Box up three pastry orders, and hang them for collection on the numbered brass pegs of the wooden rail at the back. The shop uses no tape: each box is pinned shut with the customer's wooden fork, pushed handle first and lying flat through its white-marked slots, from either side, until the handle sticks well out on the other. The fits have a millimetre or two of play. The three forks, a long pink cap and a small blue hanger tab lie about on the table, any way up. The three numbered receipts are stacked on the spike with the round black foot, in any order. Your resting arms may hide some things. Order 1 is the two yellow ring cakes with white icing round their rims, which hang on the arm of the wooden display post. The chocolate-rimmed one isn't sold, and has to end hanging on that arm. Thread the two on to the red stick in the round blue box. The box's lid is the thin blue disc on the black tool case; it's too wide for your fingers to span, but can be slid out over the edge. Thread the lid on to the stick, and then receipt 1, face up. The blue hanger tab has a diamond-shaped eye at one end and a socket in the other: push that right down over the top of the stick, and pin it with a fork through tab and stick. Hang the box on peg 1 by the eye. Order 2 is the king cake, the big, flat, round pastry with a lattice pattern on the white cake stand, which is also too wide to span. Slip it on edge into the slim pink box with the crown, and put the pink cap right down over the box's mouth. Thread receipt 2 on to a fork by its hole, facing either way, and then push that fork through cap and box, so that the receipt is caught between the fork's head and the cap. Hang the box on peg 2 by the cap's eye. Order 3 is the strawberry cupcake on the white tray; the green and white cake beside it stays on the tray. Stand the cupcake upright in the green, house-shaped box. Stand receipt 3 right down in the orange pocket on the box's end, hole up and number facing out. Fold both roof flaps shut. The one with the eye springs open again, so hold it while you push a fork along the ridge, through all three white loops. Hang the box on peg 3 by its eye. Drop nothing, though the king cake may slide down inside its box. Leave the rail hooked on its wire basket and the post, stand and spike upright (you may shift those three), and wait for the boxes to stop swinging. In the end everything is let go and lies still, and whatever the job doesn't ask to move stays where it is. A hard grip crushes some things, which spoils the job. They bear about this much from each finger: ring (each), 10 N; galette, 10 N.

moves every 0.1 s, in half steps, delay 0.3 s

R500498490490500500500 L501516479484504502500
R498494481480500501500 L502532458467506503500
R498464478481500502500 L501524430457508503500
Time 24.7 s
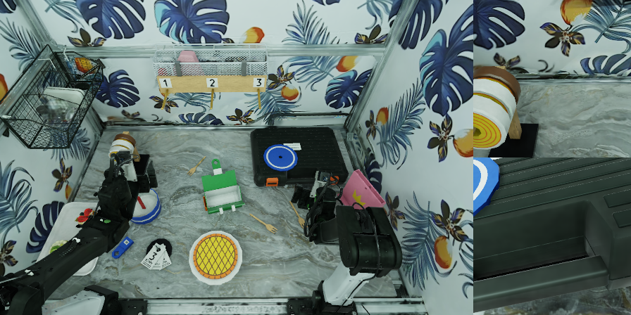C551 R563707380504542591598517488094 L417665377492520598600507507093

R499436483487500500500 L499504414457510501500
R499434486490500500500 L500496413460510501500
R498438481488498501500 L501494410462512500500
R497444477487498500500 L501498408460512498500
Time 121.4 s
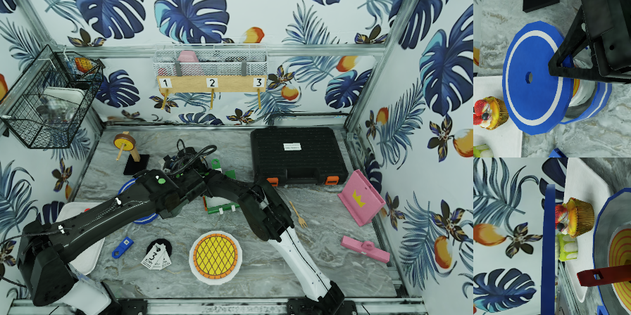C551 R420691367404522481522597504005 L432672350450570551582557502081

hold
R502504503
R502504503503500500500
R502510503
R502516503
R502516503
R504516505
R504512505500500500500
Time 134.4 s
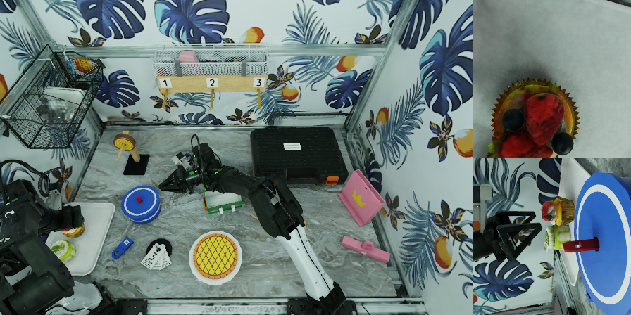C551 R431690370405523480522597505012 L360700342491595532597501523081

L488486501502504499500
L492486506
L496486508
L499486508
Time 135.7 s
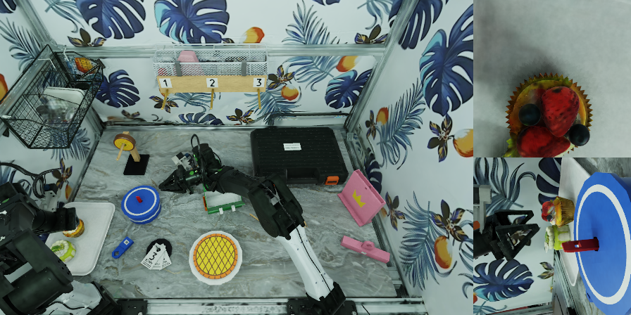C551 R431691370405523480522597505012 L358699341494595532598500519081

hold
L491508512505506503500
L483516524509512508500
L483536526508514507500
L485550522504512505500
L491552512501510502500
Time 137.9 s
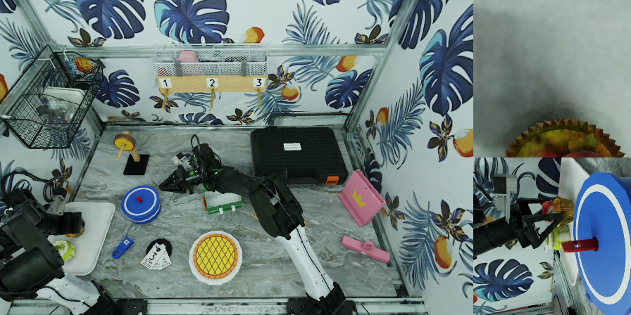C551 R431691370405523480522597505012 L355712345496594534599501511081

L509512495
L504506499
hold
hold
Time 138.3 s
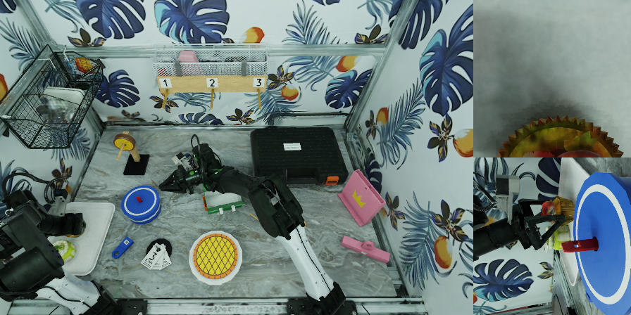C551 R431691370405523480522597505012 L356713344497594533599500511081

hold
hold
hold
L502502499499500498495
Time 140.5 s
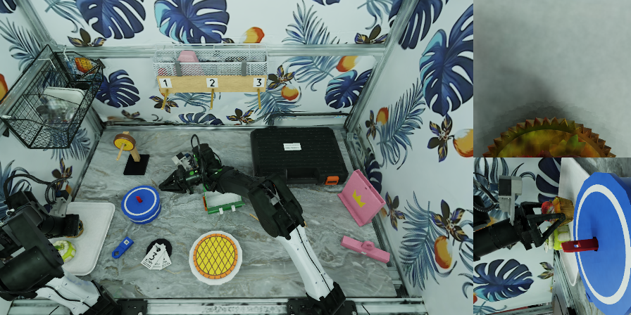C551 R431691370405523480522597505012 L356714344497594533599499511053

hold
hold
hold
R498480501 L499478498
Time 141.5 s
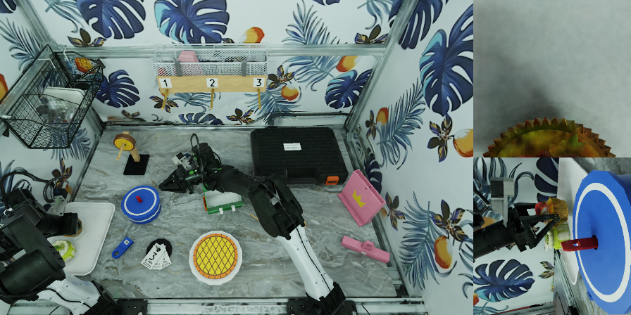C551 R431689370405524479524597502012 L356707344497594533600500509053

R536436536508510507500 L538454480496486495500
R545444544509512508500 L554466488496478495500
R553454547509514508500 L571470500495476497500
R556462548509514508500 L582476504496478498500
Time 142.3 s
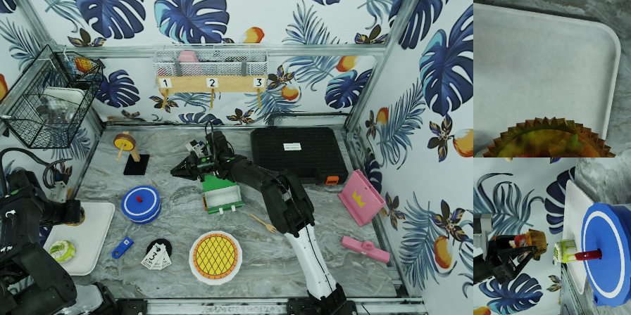C551 R443683382403523490523597501012 L372690345496594534599499513053

R531514526500506500500 L542482505500478503500
R532510528501508502500 L543482507500478503500
R535514531501508502500 L550484512498480504500
R541518536501510502500 L565480518498482504500
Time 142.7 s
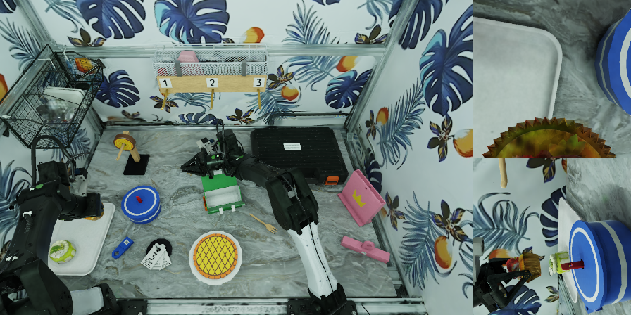C551 R450686388403524496524597499012 L386687349497594534599498515053

R535510531501508502500 L545482515500484503500
R535512531500508500500 L538484516500482503500
R534516530500508500500 L544488517498482504500
R540518535500508500500 L562484520499484506500
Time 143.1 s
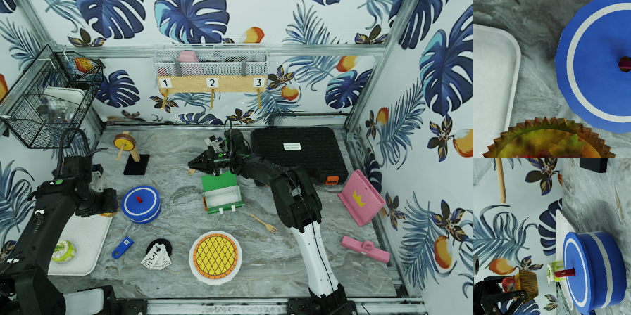C551 R456687393403523502523597498012 L398685351497594534599497516053

R532518528500506500500 L548486518501486504500
R536512533500508500500 L542486518501482504500
R536502533503508500500 L546488520501482504500
R539494536504508502500 L563488524502486506500
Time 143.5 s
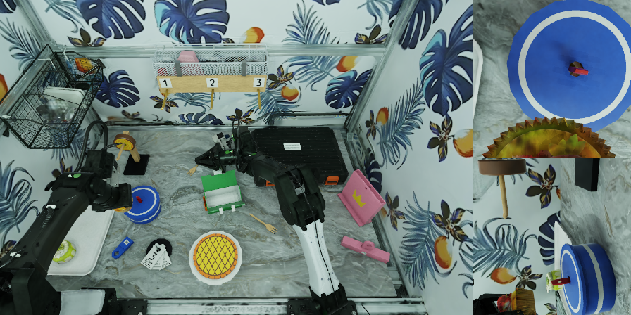C551 R462688398403523506523597497012 L409684354498594534599497517053

R532492531505506503500 L549490520502486506500
R534494534505508503500 L543492519502484506500
R536498536504508502500 L547494521502484506500
R540502537504510502500 L561494526502486506500
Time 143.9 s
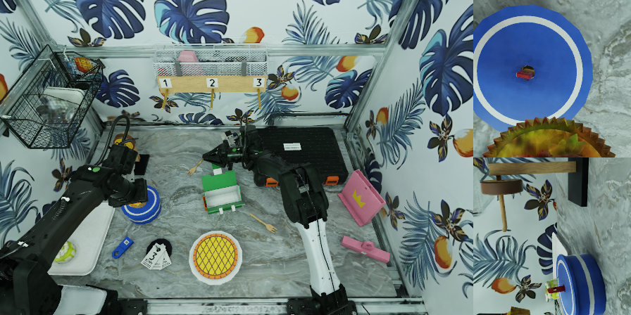C551 R468688403403523511523597496012 L421682357498594534598496517053

R533504532501508502500 L550496522502488506500
R529506530501506502500 L546498520501486507500
R525506529501506502500 L549498520501486507500
R525508531501506502500 L563500524501488507500
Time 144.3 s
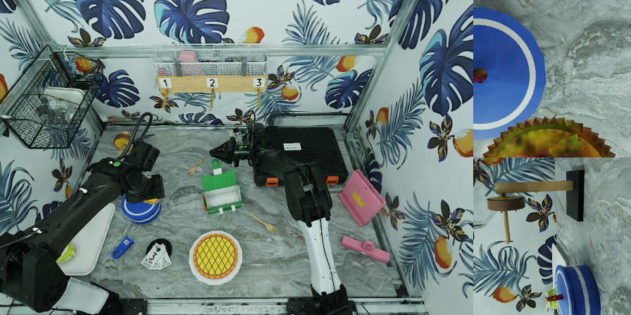C551 R474688407404523517522597496012 L433682359498594533598495518053

R520500528 L546502520501488507500
R518494526504504502500 L543504519502486509500
R516492523 L548504518500486510500
R513492523504504502500 L564502523500488510500
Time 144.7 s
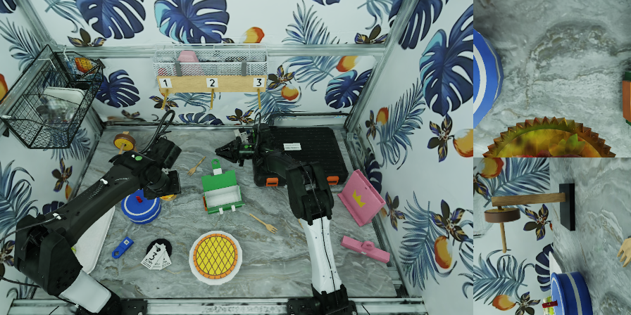C551 R478691410405523519523597494012 L444682362498594533598495519053

R510494520 L544504517500490510500
R508496517 L540506515500488510500
R507496515 L541506513500488513500
R504496515 L560506521501490512500
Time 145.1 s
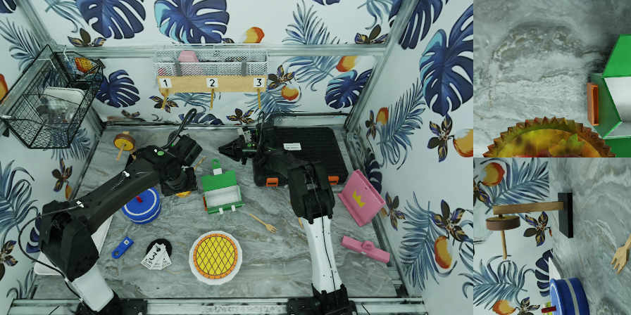C551 R481691412405523521522597494012 L456683365498595532598495520053

R504494515 L542510515500492513500
R503492513 L537516511500490513500
R501490512 L538518513498490514500
R502492509 L555520521500490513500
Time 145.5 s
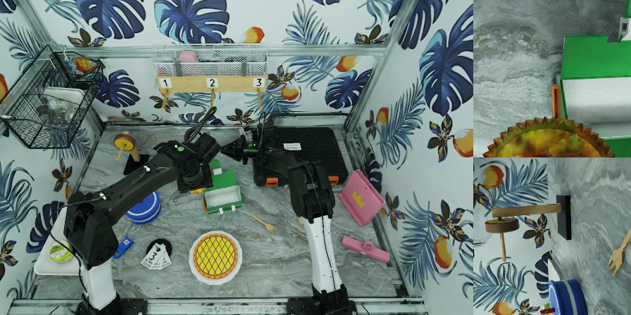C551 R481692413405523522522597494012 L468683368498595532598496520053

R502492509 L544522514500492513500
R501494507 L537530514502494509500
R501496504 L529528520505494506500
L530526528508494504500
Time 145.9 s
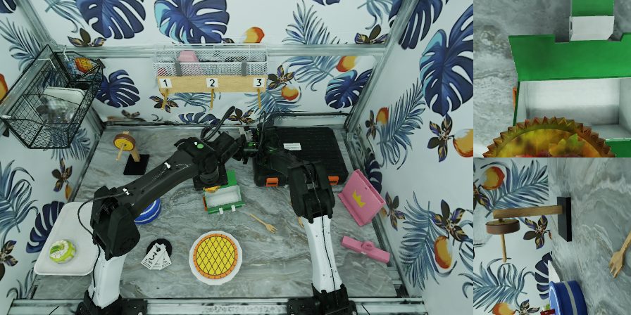C551 R481691414405523522522597495012 L479685371497595531598496521053

L521534524508494504500
L508540517508494507500
L500542513506494508500
L493538511505494509500
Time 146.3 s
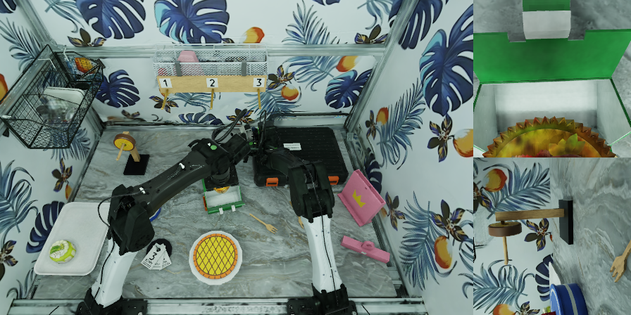C551 R482691415405522523522597495012 L485689372498595531598495521054

L491536507505496509500
L488536507503496510500
L485538504501496512500
L487530506503496510500
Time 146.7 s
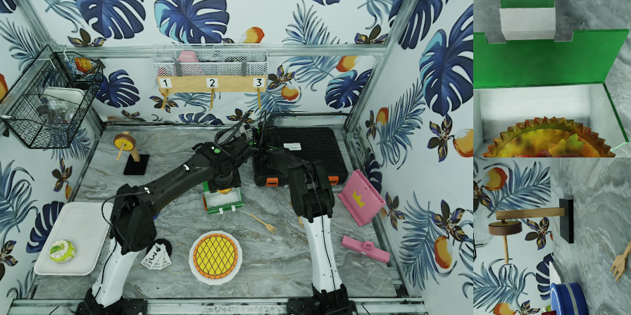C551 R482690415405522522522598495012 L486692373499595532598493521053

L487528506503496510500
L484528502501496512500
L483526501501496512500
L483524501501496512500
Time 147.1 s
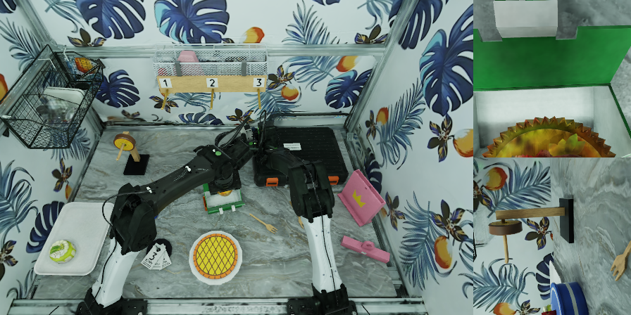C551 R482691415405522522522598495012 L486695373498595532598494521053

L483520501501496512500
L484514502503496510500
L485514504503496510500
L485514504503496510500
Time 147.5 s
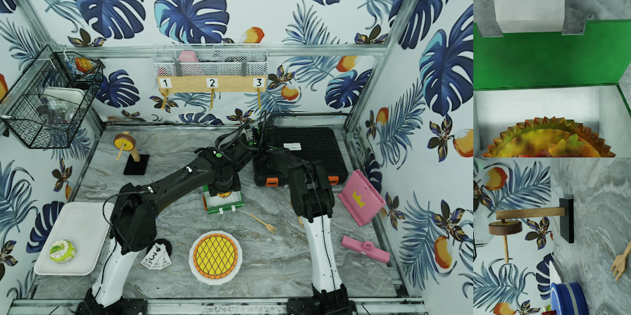C551 R482690415405522522522598495012 L485697372498595531598495521053

L485514504503496510500
L487514503503496510500
L488512501502496509500
L493510501499498506500
L496508498
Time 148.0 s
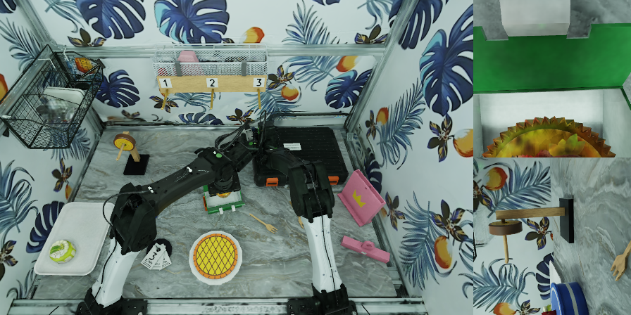C551 R482690415405522522522598495012 L484697373495595532598497522053

L496504498
hold
hold
hold
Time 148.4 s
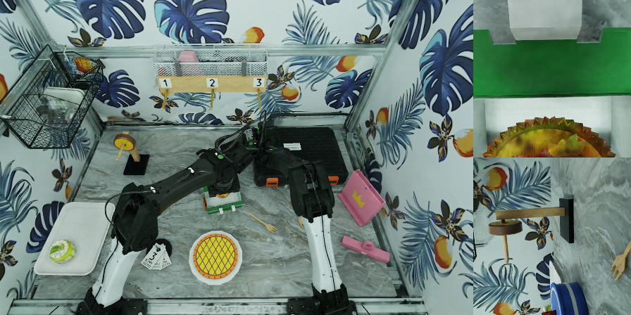C551 R482690415405522522522598495012 L484699373493594533597499523053

hold
hold
hold
L505506503503500498490
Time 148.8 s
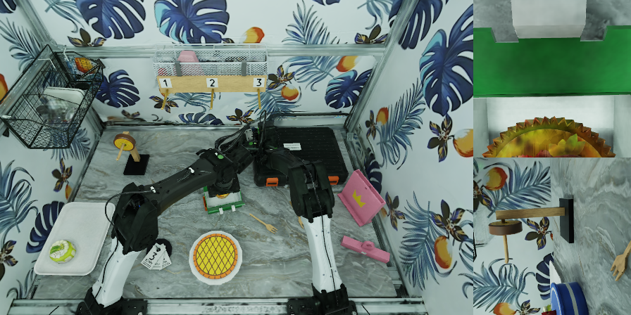C551 R482690415405522522522598495012 L483699373493594532597500523053

L511512507503500495490
L511522507
L512526509
L512530509
L511534507
L511534507
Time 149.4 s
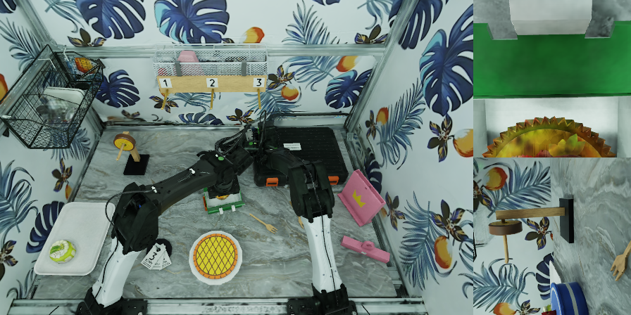C551 R482690415405522522522598495012 L483702373493594532597500523053

L511532507
L509530505
L509526505503500498490
L509522505
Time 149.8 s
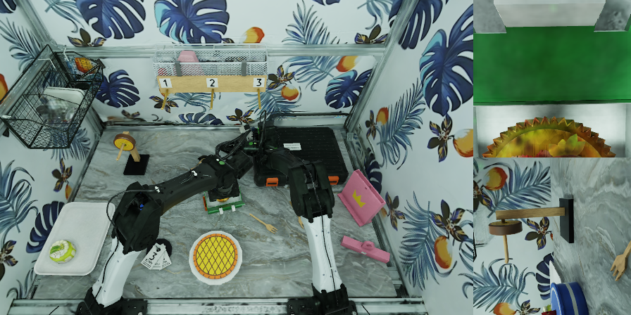C551 R482690415405522522522598495012 L483707373492594532597500523053

L509520505
L507520505
L505516503
L505514503502500499490
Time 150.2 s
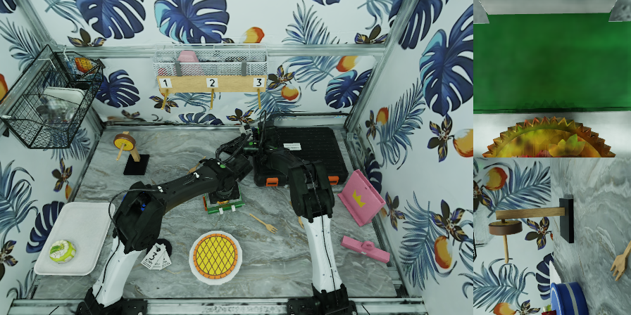C551 R482690415405522522522598495012 L483710373493594532597500523053

L504514502
L504510502500500500520
L503508500500500500520
L504504502502500499514
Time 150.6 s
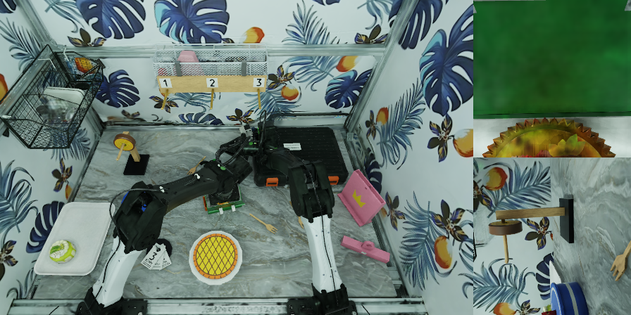C551 R482690415405522522522598495012 L483712373493594532597500523053

L504502502
L504502502
L504502502
L504502502
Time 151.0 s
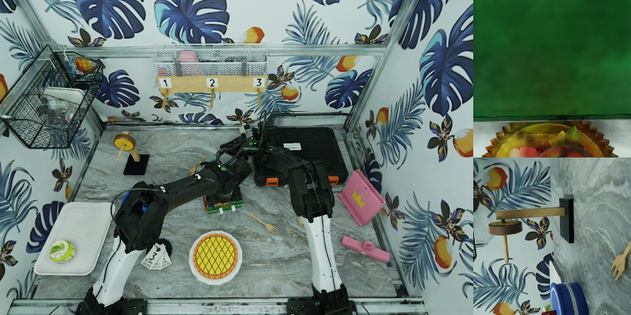C551 R482690415405522522522598495012 L483713373492594532597500523071

hold
hold
hold
hold
